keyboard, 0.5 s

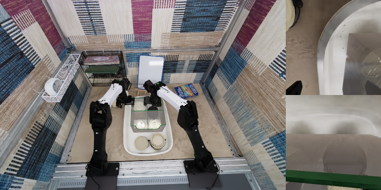R 48 785 548, -12 99 12, 99 12 -1, 80. L -138 779 540, 11 99 -2, 99 -11 3, 92. Camera 891, -2 77 64, 100 2 0

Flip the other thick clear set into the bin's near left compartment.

R> r7 L> r7
